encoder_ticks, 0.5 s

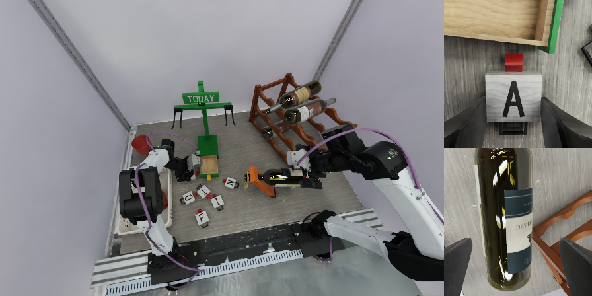R joints 20 61 80 -80 -19 -59, 186 -210 263, 32 47 -82, 95 -18 27, 87. L joints -3 113 74 -49 35 86, 352 217 18, -1 -58 -81, -100 0 1, 49. Camera -27 107 824, 53 -8 -84, -17 -99 -1
2274,2739,2959,1140,1831,1380,87,2010,3336,2888,1494,2449,3031,49

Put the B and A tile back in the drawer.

2274,2739,2959,1140,1831,1380,88,2003,3290,2931,1419,2423,3013,39
